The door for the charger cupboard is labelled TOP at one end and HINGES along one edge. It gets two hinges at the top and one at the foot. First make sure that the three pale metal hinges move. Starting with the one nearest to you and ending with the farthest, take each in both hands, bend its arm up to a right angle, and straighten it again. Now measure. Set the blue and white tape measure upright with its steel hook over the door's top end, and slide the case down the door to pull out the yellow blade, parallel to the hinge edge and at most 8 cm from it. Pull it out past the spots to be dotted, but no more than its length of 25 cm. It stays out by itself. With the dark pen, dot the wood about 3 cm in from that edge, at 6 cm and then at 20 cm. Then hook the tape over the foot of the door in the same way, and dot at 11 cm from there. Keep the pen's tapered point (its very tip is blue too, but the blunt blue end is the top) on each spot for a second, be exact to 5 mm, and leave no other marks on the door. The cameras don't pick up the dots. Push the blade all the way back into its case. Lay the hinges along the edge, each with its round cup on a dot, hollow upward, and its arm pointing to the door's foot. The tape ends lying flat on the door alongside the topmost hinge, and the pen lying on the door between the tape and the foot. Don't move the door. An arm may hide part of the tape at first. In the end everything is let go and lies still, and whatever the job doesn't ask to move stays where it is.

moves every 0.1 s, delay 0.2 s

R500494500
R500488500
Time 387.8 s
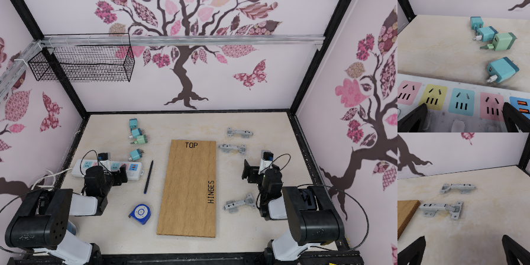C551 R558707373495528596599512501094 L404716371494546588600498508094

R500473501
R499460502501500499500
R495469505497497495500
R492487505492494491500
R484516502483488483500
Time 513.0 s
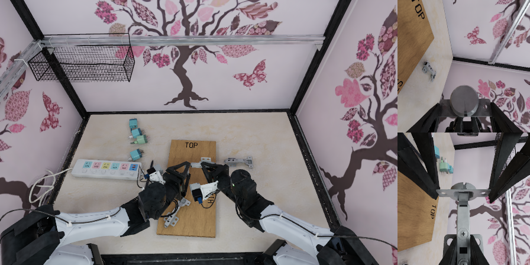C551 R500678351435518574494402518016 L488678347553515584500402518062

R495491496503498501490 L510489498502503498490
R492485494504495502490 L515484497503505496490
R490480492506493503490 L519478496505508495490
R490480494506489504490 L518478496505512494490
R490480496505485504490 L517478496505516494490
R490481498505479506490 L516479496505522493490
R488481500505474506490 L515479494505526492490
R485480500506470507490 L512479491506530491490
R483480498507466507490 L511478488506532490490
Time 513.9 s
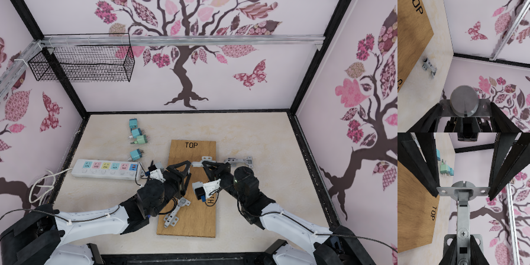C551 R501679354429517568495402520016 L489678348560516578501402519062

R482478496508464508490 L510477486507535489490
R483476495509462509490 L511476484507537488490
R483475493510462509490 L512475482508539487490
R483475491510462509490 L513476480507539487490
R483473489510464509490 L513474480507537487490
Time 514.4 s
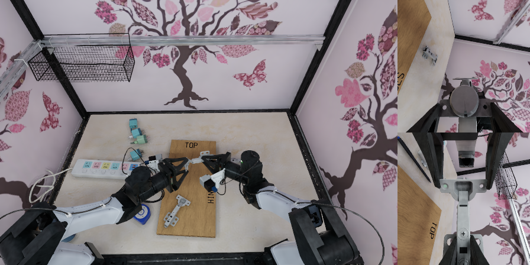C551 R500681360412514544496403524016 L486679352580514558501402521062

R484471487511465510490 L514472479508536487490
R485469486511468509490 L516470479507534488490
R485469484511470509490 L516470478507532489490
R485468482511474508490 L516469477506527490490
R486470481510478507490 L516472477505523490490
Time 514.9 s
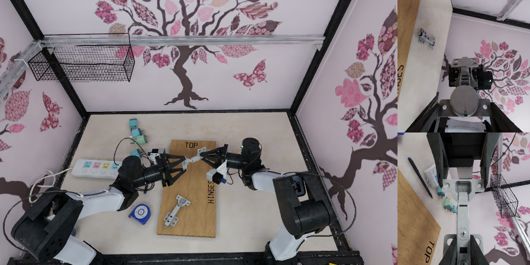C551 R498682364403509522496403524016 L484680353592508537500402520062

R486472481510482506490 L516473478504518491490
R486473484510486505490 L516475481504515492490
R486475486510489504490 L515476484503512493490
R486476488509491503490 L515477487503510494490
R486477490509492503490 L515478489503508494490
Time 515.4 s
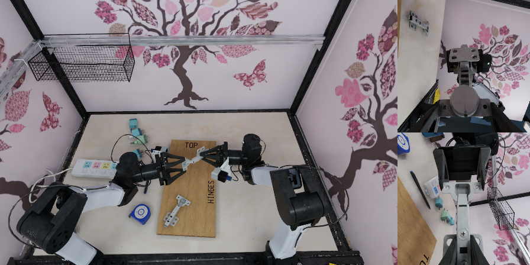C551 R498680361400504507498403522016 L485678350597503523499402519062

R486478491509492503490 L515479490503508494490
R486478490509492503490 L515479489503508494490
R486478490509492503490 L515479489503508494490
R486479490509492503490 L515480489503508494490
R486479490509492503490 L515480489503508494490
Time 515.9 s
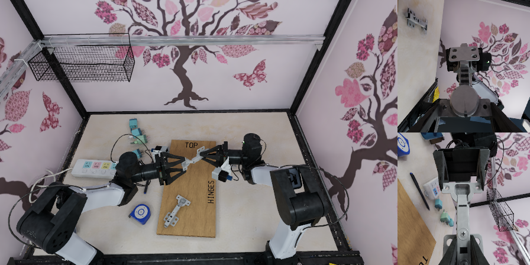C551 R498680362400504507498403523016 L485678350597503523498402519062

R484479492509487504490 L514480490503513494490
R483480493509483505490 L513480490503518493490
R483480492509483505490 L513481489503518493490
R485479485510485504490 L514480483504516494490
R486477481511486503490 L515478480504514494490
R487477482511488503490 L515479482504512495490
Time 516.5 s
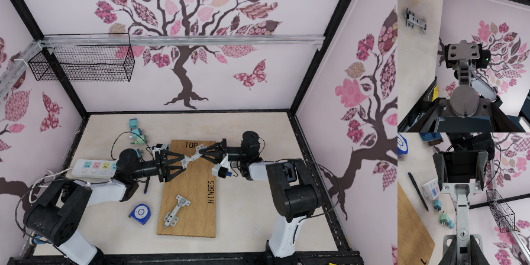C551 R497680364400502502499403524016 L484678352598501518497402520062

R487479484511489503490 L514480484504511495490
R487480485510490503490 L514482486503509496490
R487481486510491502490 L513483488503508496490
R487482487510492502490 L513484489502507496490
R487483487510492502490 L513484490502507496490
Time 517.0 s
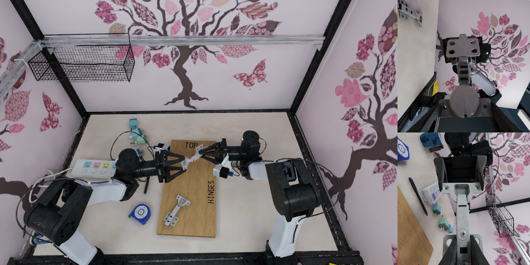C551 R497679363400501499499403523016 L485676350599499513497402518062

R487483487510492502490 L513485490502507496490
R487483488510492502490 L513485490502507496490
R487483488510492502490 L513484490502507496490
R487483488510492502490 L513485490502507496529
R487483488510493502490 L513485490502506496529
R487484489509493502490 L512486491502506497525
R498487501507500502490 L504493496501503498500
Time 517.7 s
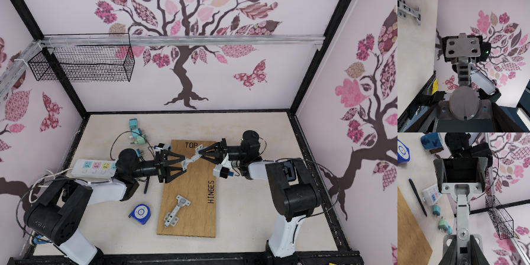C551 R494678359400500491498402521016 L487674348599497510496402517089

R505487509506504502490 L501496498
R505489511505505501490 L501496499
R505490512504505501490 L496497499
R505490512503506501490 L490497498
R505490513503506501490 L475498497
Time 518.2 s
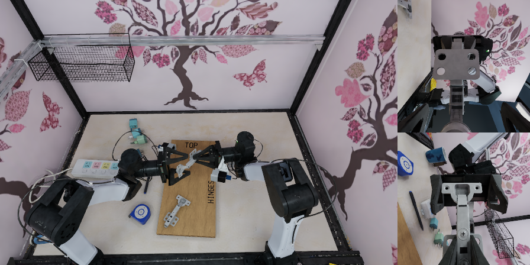C551 R492677356401500486498401517016 L488673347600496508495402517089

R505490513503506501490 L461499496
R505490515501507501490 L463500492
R505491516500508500490 L472496489500503499500
R507492525493514499490 L487495488501504499500
R509494534487519498490 L493496489500504500500
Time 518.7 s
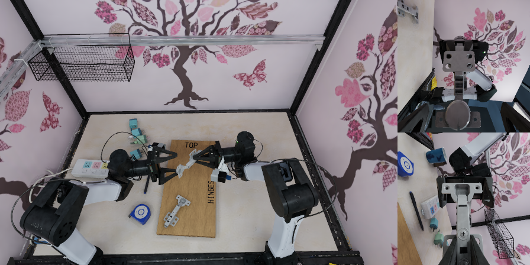C551 R492677356401500485498402517016 L477674349599496510494402517089

R513496546479527497490 L496498492
R517497554473533496490 L496498493
R522498558469537496490 L496499495
R526499559468538497490 L496500496
R531502558468539499490 L496500496
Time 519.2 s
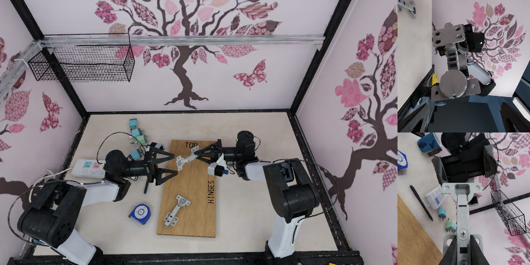C551 R494681366400504507499410544016 L477673347600495506494401516089

R535504557468540500490 L496500496
R539506554469541501490 L496500496
R543505551470542502490 L496500497
R548504548472543503490 L496500497
R551504546474543504490 L497500497
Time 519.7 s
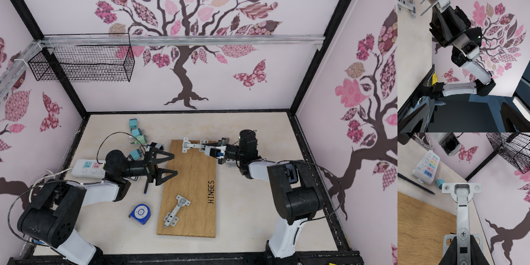C551 R502689381411519541521437575016 L476673347600495506494401516089

R555504542476544505490 L497501497
R559504539477545505490 L497501497
R562502535480546506490 L498501497
R565500532482547506490 L498501497
R568498528485548506490 L498501497
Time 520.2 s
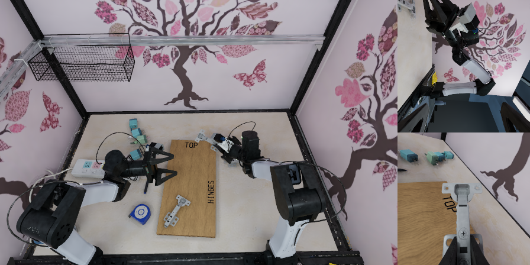C551 R517701391436540566558469575016 L476672347600495506494401516089

R570496524487549506490 L498501498
R572493520489550505490 L498501498
R574491516491550505490 L498501498
R576488512495551504490 L498501498
R578485509497552503490 L498501498
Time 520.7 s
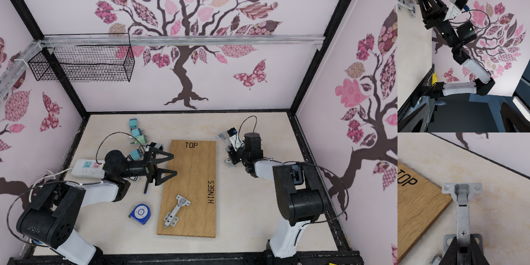C551 R536712394472560575591490541016 L476672347600495506494401516089

R579482503500553502490 L498501498
R579480499501554501490 L498501498
R579478494504554499490
R578477490506553497490
R569480490508546495490
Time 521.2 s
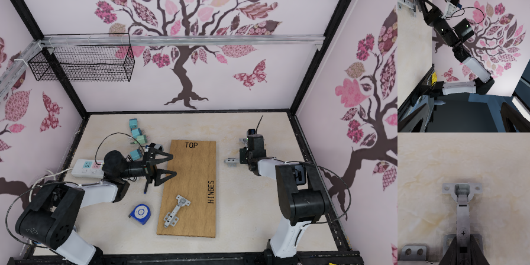C551 R558717391512570570599495487016 L476672346600495506494402517089

R561482490509540494490
R546485496509529494490
R536490499508521494490
R528497501506514494490
R524502501505511494490
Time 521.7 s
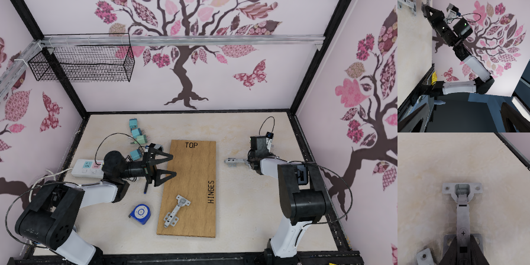C551 R571718387537569562588495453016 L476672346600496506495402517089

R523503502505509493490
R522502503506509493490
R522498504506508493490
R521497503505508494490
R520496501504507494490
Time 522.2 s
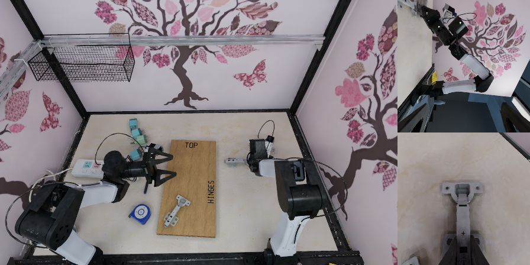C551 R573723387540568561586496449016 L476673346600496506495402517089

R520496500503507494490
R520496499502507494490
R520495498502507494490
R520495498502507494490
R520496498502507494490
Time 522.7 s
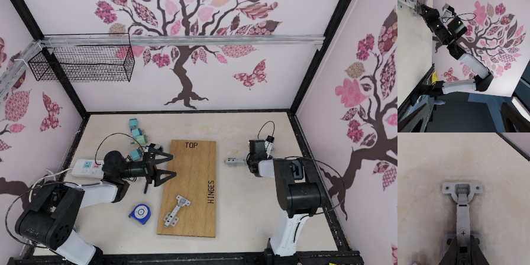C551 R573723388540567562586497448016 L475673346600496506495402517089

R520495498502507494490
R520495498501507494490
R520495497501507494490
R520495497501507494490
R520495497501507494490
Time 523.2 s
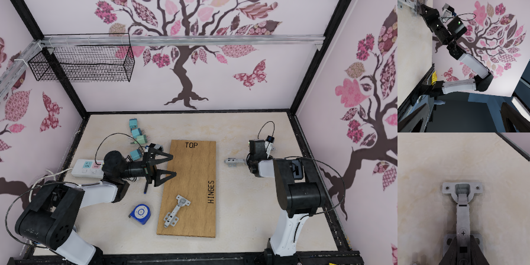C551 R573723388540567563586497448016 L475673346600496506495402517089

R520495498501507494490
R520495497501507494490
R518495498501506494490
R516495498501506495490
R515495498501506495490
R515495498501505495490
R515495498501505495490
R515495498501505495490
R515495498501505495490
R515495498501505495490
R513495499501505495490
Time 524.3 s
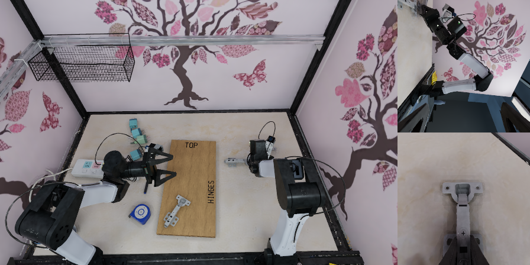C551 R575723387542566562584496447016 L475673346600496506495402517089

R508495500501503496490
R503496502501501498490
R501496502
R501497502
R501497503
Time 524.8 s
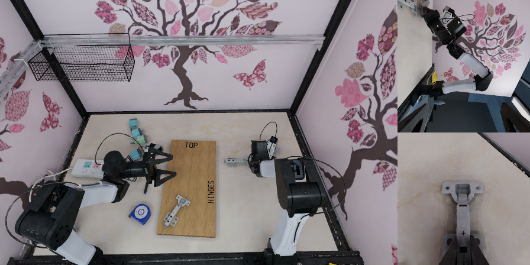C551 R578723387547565560582493443016 L475673346600496506495402517089

R501497502
R501497503
R501498503
R501499503
R501502503
R500504502
R500500500
R500500500
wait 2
R500500500499500500527
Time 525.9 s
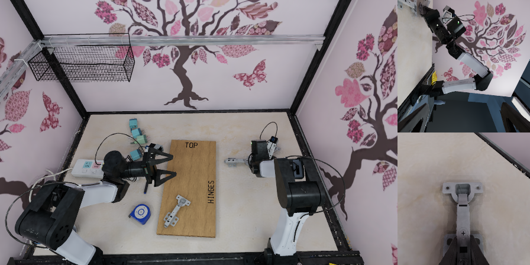C551 R578723387547564561582494443016 L475673346600496506495402517089

R500500500499500500527
R500500500499500500521
hold
hold
hold
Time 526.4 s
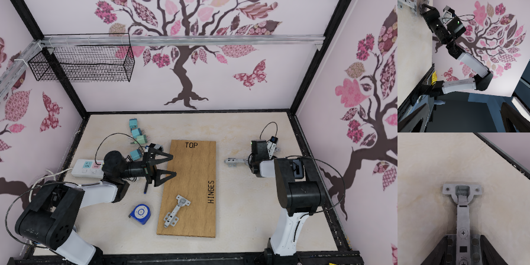C551 R578723387548564561582494443041 L475673346600496506495402517089

R496497497 L501501503500499500500
R494494494 L502503506500497501500
R485481483 L506512519500492506500
R478469472 L511521532501487512500
R475465469 L513535541503484522500
R478471471 L513546543505482531500
R480488477499500501500 L506558530505486540500
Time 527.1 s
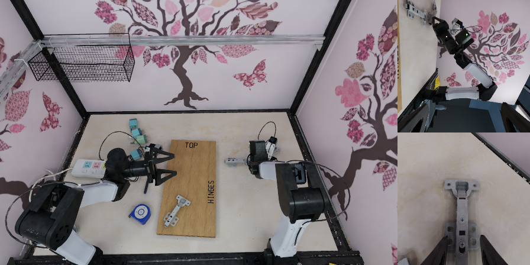C551 R573715382547563562582494444041 L477678353599504515501402518089

R478500481497499500500 L498566518504491545500
R461502483498496500500 L489566502503498548500
R447498485499493500500 L482563491502504549500
R434494481501491500500 L476557479500511549500
R430490478503491500500 L472551472499515549500
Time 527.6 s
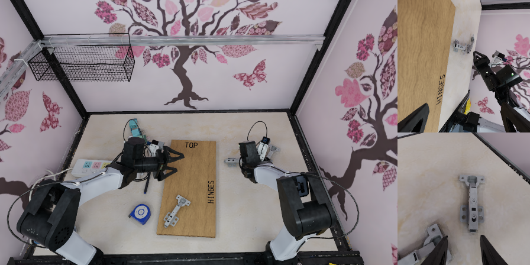C551 R560712377543564564586493449041 L478696360583548527546412514089

R430485474505491500500 L467544465497520547500
R432480472507491501500 L463539459495524546500
R436478467508492501500 L459531455492527544500
R439478464508492501500 L456524452491529542500
R443478458508491501500 L454514450489532540500
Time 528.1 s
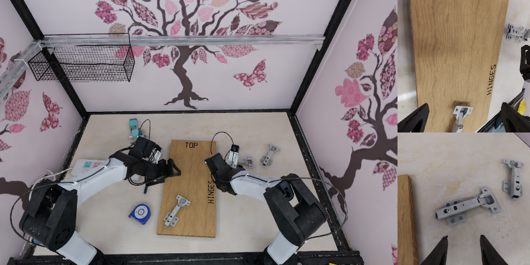C551 R531711368532562572594492466041 L469706351556582515582443502089

R446477455509490501500 L451507448486533539500
R451477450509490501500 L450499450484534537500
R454475448510490502500 L449493450483535535500
R464476453510491503500 L454491455483531530500
R474478459509493503500 L460489461483527525500
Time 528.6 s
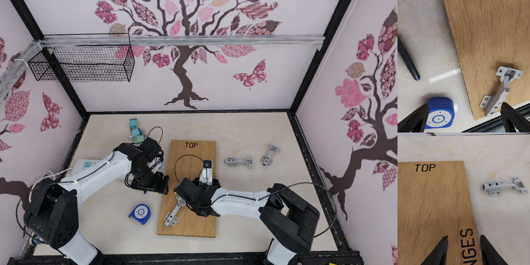C551 R502705348513555582599495488041 L453707336515599493593484468089

R489482474507497502500 L470494471486519519500
R496484485506500501500 L478500478489513514500
R502487494504501501500 L486506483491508510500
R503488497503501501500 L490511486493506508500
R503490498 L491512486493504507500
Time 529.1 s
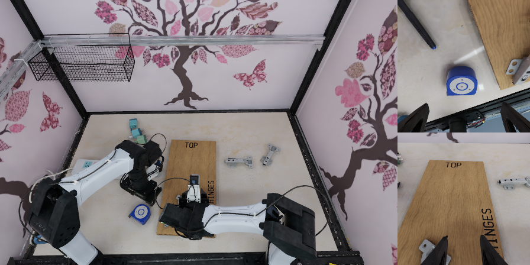C551 R494701338505550586600498495041 L445704329495598483586496450089

R503491498 L492512487493503506500
R503491498 L494508490494503505500
R503491498 L495506491494502505500
R503491498 L495506491494502505500
R503491498 L494506491494502505500
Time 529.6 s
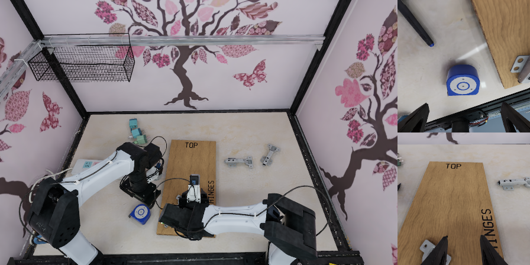C551 R494701338505550586600498495041 L444706327494598482586496448089

R503491498 L494506491494502506500
R502493498 L494505490494502506500
R501496498 L494505490494502506500
L494505490494502505500
L494505490494502505500
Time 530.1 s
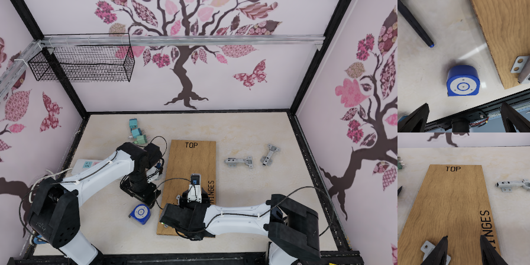C551 R494699337505549587600499495041 L444706327494598482585496448089

L494505490494502505500
L494505490494502506500
L494505490494502506500
L494505490494501505500
L495504490494501505500
L495503490495501504500
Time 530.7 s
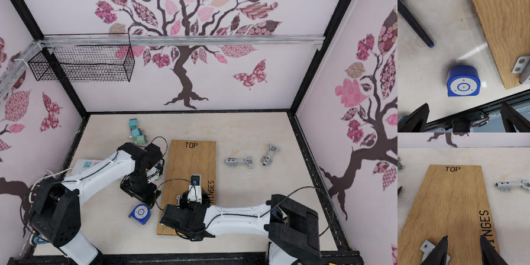C551 R494699337505548587600499495041 L444707327493598482585496448090

L495503490495501504500
L495503490495501504500
L495502491495501504500
L495502492495501504500
L496502492495501504500
L496502493496501504500
L496502493496501503500
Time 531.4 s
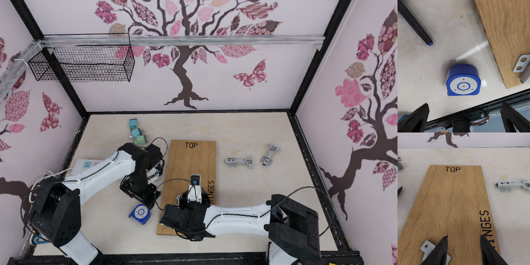C551 R494699337505548587600499495041 L443707327492598480585496448090

L496501494496501503500
L496501494496501503500
L497501494496501503500
L497501494497501503500
L497501494497501503500
L495504491497500503500
L494507489497500503500
L494506490497500503500
L497502494
L498507495
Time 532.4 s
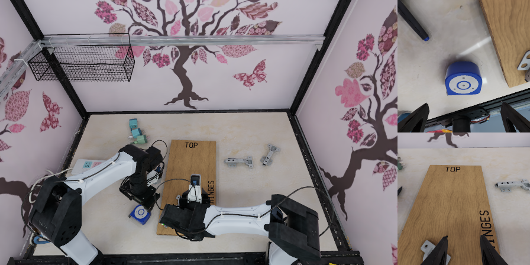C551 R494699337505548587600499495041 L442709325490597478585497447090

L496515492500498501500
L495522492
L498524496
L500524500
L500526500
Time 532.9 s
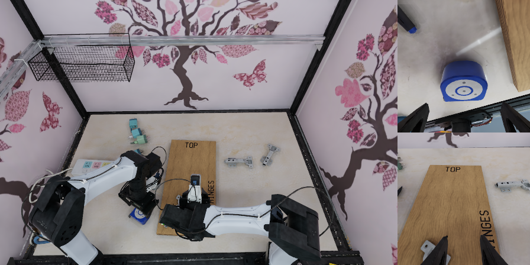C551 R494699337505548587600499495041 L440716321488596475585497448090

L499525499
L499524498
L500518499
L500513499
L500507500
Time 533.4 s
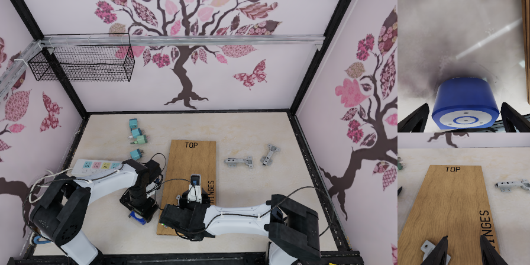C551 R494699337505548587600499495041 L439725320490597477585497448090

L500504499
L499503498
L498503497498499502500
L498503496498499502500
L498503496498499502500
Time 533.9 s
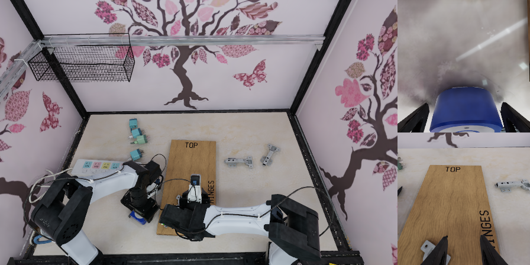C551 R494699337505548587600499495041 L440726321491597479585497448090

L498503496498499502500
L498503496498499502500
L498503496498499502500
L498503496498499502500
L498503496498499502500
L498503496498499502500
L498502496498499502500
L498501496497499501500
L498500496497499501500
L498500496497499501460
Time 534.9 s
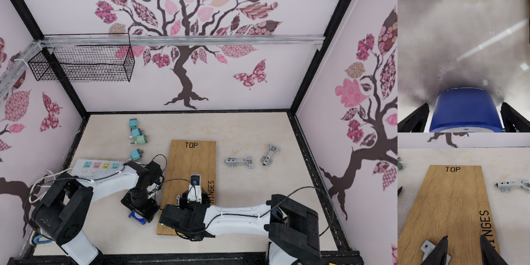C551 R494699337505548587600499495041 L440726321490597480585498448090

L498500496497499501460
L500500496497499500460
L500500497497499499460
L500500497497499499460
L500500496497500499460
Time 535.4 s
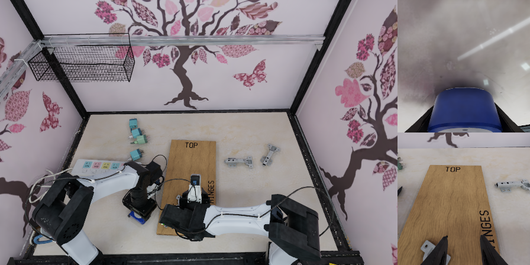C551 R494699337505548587600499495041 L439726321488597480585499448064

L501500496
L501500496
L501500496
L501500496
L501500496
L501500496
L501500496
L501500496
L501492497499500499490
L502484498500500498490
L502469498
L502455500
L504455504503500497490
L505463504503500496490
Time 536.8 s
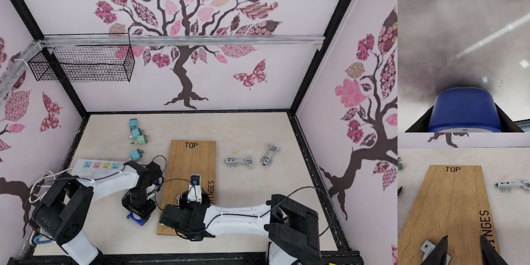C551 R494699337505548587600499495041 L439724320488596477586498448064

L511475505502502490490
L519480510502504484490
L534477523505507472490
L545473534509510463490
L552471541514513457490
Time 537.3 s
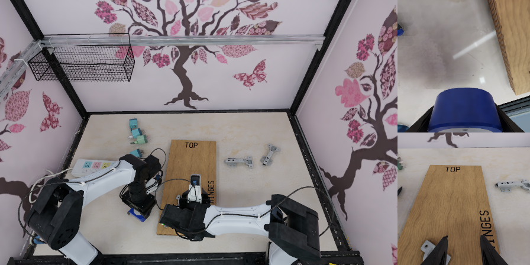C551 R494699337505548587600499495041 L443716321498597476584488447064

L555470544517516454490
L553470545521518453490
L552468547525520453490
L547468546529521454490
L543468543531522455490
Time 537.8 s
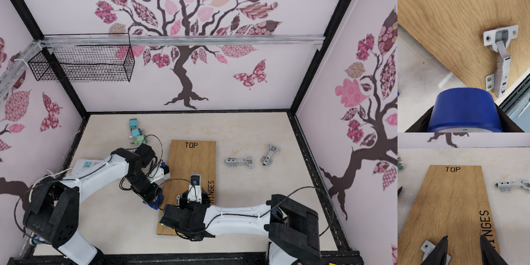C551 R494699337505548587600499495041 L458711333541590484564459435064

L535469538533522456490
L531466536535522457490
L525466532539523458490
L522467530542523459490
L516473524544523461490
